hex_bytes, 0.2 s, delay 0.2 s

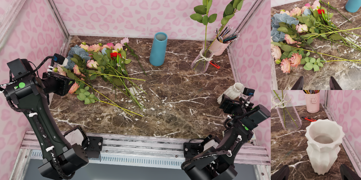R 476 730 329, 19 42 89, 97 3 -23, 79. L -284 592 351, 29 72 63, 92 -1 -40, 41. Camera 871, 0 89 46, 100 0 0

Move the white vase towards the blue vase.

7E68068768047F880F2138008008008008008008ED
